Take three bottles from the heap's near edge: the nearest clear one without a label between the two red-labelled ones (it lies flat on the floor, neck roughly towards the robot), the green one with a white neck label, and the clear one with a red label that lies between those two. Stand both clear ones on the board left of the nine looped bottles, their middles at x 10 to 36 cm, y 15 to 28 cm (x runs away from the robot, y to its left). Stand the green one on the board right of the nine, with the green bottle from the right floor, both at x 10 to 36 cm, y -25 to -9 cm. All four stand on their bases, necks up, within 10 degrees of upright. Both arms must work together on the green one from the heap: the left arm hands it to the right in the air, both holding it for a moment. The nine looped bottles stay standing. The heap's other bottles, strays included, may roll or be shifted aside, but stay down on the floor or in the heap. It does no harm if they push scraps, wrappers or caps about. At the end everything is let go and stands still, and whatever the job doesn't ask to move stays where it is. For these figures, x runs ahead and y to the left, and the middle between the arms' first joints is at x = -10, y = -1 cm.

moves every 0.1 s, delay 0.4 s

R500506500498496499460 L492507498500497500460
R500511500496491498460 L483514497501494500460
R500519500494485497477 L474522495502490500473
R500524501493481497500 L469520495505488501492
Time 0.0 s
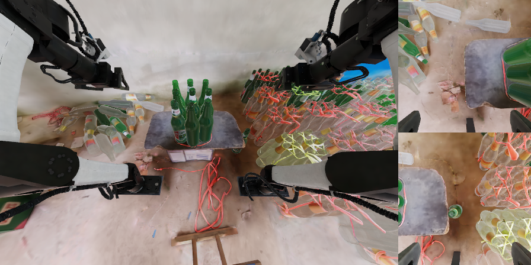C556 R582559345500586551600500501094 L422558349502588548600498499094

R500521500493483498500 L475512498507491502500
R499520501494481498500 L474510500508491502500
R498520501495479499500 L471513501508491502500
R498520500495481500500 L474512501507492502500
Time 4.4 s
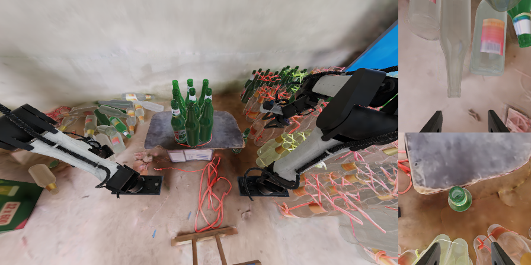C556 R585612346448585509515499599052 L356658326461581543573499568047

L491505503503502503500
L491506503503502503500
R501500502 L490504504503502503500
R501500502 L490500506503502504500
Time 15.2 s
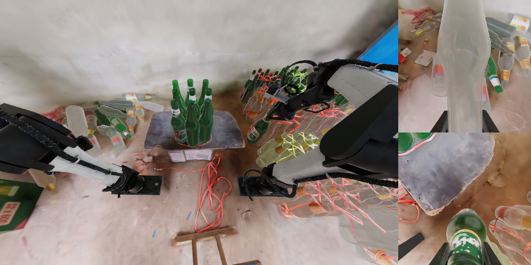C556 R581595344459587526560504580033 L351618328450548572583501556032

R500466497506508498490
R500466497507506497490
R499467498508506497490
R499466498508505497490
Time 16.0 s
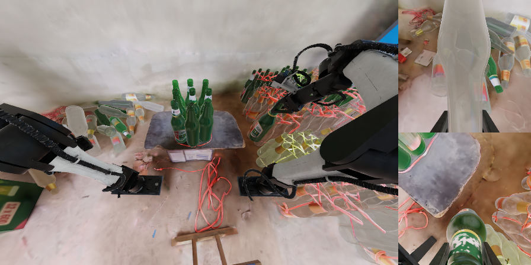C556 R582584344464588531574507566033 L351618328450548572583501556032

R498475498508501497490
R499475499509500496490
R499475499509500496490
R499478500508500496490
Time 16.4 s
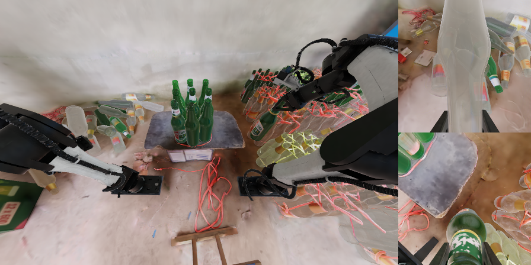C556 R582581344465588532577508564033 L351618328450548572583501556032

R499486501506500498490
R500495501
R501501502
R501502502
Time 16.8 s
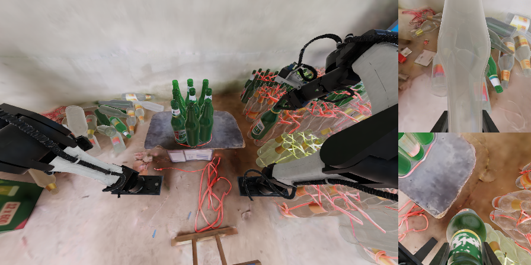C556 R581577343467587536577504563033 L351618328450548572583501556032

R501502503
R501502503
R501502503
R501502503
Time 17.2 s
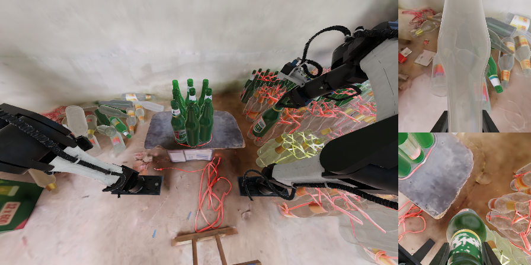C556 R581575343468586538577501563033 L351618328450548572583501556032

R501502503
R501502503
R501502503
R501502503
R500502503
R500501503
R500501502
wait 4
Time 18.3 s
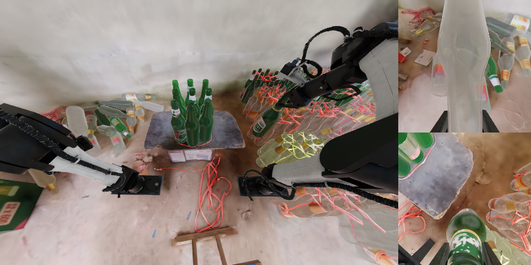C556 R581575343468586538577501563033 L351618327450548572583501556032

hold
R489501498497502499490 L504496500501499495490
R478500497495503499490 L508491501503498491490
R466499496494506498490 L513486502505495486490
R461498493494509497490 L516482503507494482490
R471496492496511496490 L515486503506495483490
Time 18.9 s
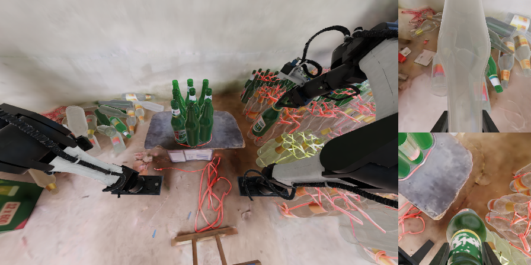C556 R581575344467586539577501563033 L351618327451548572583501556032

R474493492499513495490 L516489503506495481490
R475493494500515494490 L519492503505494478490
R479495496501514494490 L519494503505495479490
R476494497502515496490 L520491504505495479490
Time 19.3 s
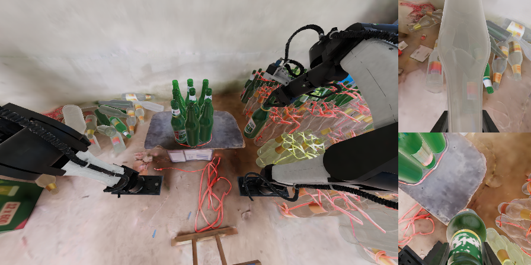C556 R570576344466588533576505565033 L353614327452550572580491559032

R476494499504517497490 L519489503505494479490
R480493500505515496490 L517490503504495481490
R477493501507516499490 L519487504504494480490
R477494504509519500490 L521485504505493477490
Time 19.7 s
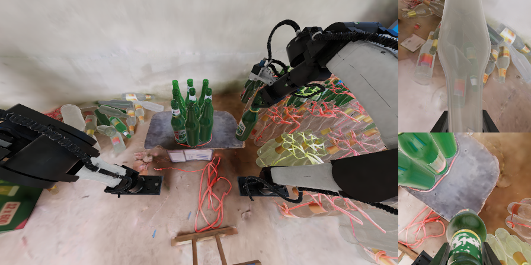C556 R556575342468590531579507561033 L356609328456553572573475563032

R485494506510516499490 L518490503503495481490
R494501508510515499490 L519488502503494480490
R502507511510514499490 L521487502503493478490
R507510511510511498490 L525484503503491474490
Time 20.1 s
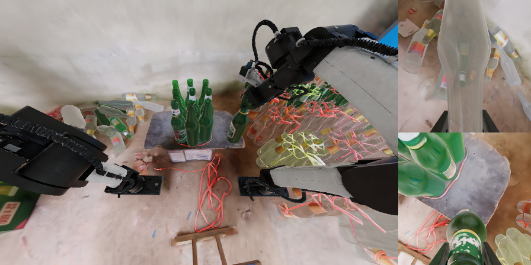C556 R545576339470590531583509555033 L360604328461557572563459566032

R506508511510508498490 L526480504504491474490
R506506512510506498490 L526480503503490473490
R506511513509505497490 L527482502502489472490
R505511514507505496490 L528484501501489471490
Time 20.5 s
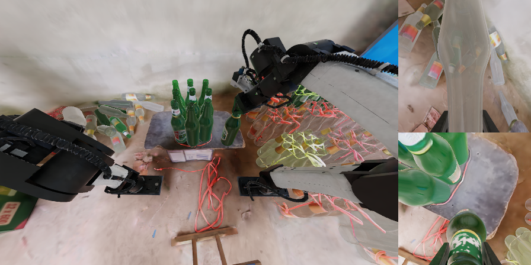C556 R538581338472590533588509547033 L365598329467561572546444568032

R505511514506504495490 L530485501500489470490
R506511512504504495490 L530485500499489470490
R506511511503504494490 L530485499498489470490
R508512509502504494490 L530485499497489470490
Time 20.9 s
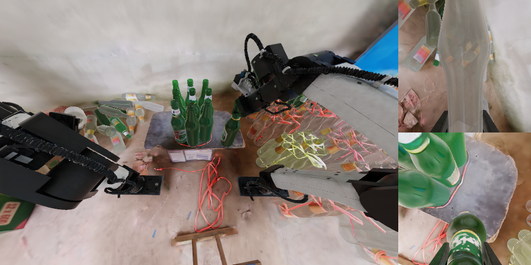C556 R538582337471588538588510546034 L369591331473563573528433569032

R508512507501504494490 L531486499496489470490
R508512507501504493490 L535490499495489469490
R509512507501504493490 L538494499493490467490
R509512507501504493490 L543498499491491466490
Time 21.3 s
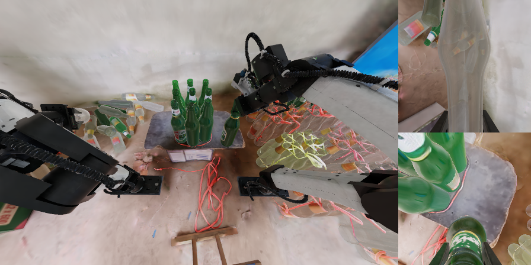C556 R538582339470586541588509546034 L376582332482567572499427568032

R509512506501504493490 L546499499490491465490
R508511505500504494490 L550502499488493466490
R509512504500504493490 L552505498486495467490
R509512504500504493490 L543509496486496472490
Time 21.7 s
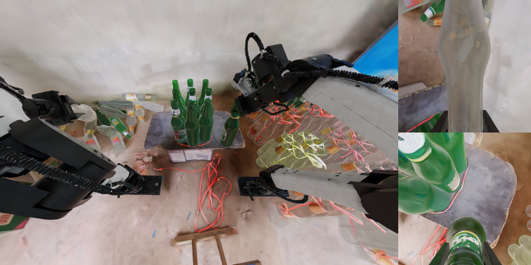C556 R537582339469586542588509546033 L385573334491570571475429566032

R509512503499504493490 L543512495484498474490
R510512503499504493490 L545512495483499475490
R510512503499504493490 L543512496484501477490
R510512503499504493490 L545513495482502478490
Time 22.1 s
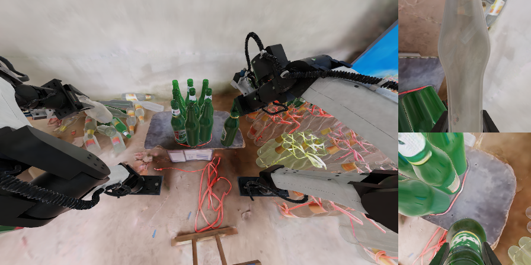C556 R537582340469585543588509546033 L398568336505573568456440567032

R510512503499504493490 L547514494481503479490
R510512503499504493490 L544515493481504481490
R510512503499504493490 L545516492479505482490
R510512503499504493490 L546516491477505483490
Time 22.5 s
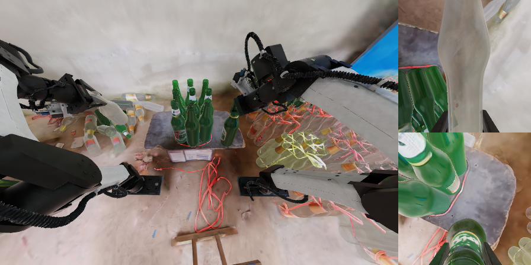C556 R537582340469585543588509546033 L409566338518575563448452571032

R510512503499504493490 L542516491478506484490
R510512503499504493490 L543516490476506485490
R510512502499504493490 L543516488474505486490
R510512502499504493490 L540516488475505488490
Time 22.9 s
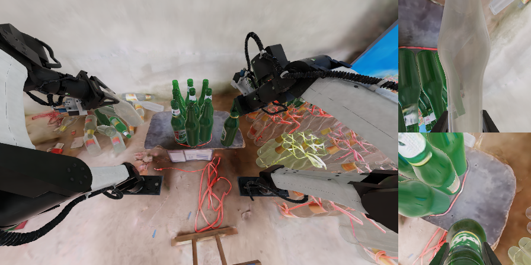C556 R537582340469585543588509546033 L422566340531577556448464578032

R510512503499504493490 L535522486476504490490
R510512503499504493490 L527526484476502492490
R510512502499504493490 L522528484477502493490
R510512502499504493490 L516532484479501494490
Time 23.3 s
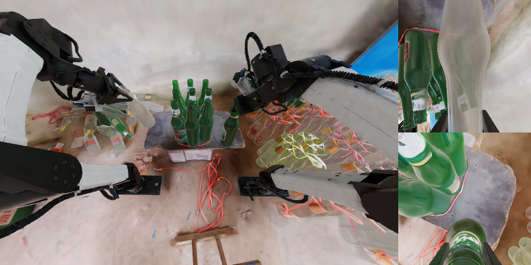C556 R537582340469585543588509546033 L435565343543578545454476585032

R510512502499504493490 L509535484481500496490
R510512502499504493490 L505536484482500496490
R510512502499504493490 L505532484484500497490
R510512502499504493490 L504528484485501497490
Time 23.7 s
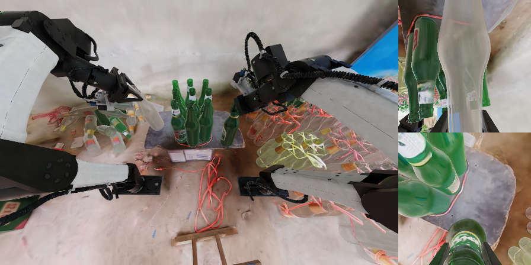C556 R537582340469585543588509546033 L443566343549579538456484589032

R510512502499504493490 L504528484486501497490
R510512502499504493490 L505529483486501497490
R510512502499504493490 L505529482486501497490
R510512502499504493490 L505525481486501497490
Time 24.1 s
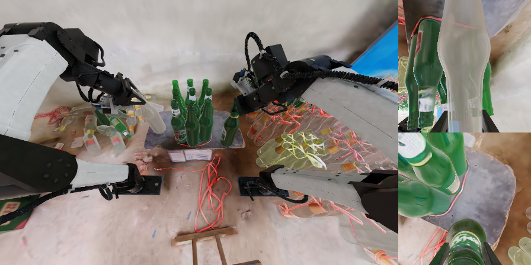C556 R537582340469585543588509546033 L443571343549580535456488589032

R510512502499504493490 L505521481487501497490
R510512502499504493490 L505518480487501498490
R510512502499504493490 L505519480487501497490
R510512502499504493490 L505519479486501497490
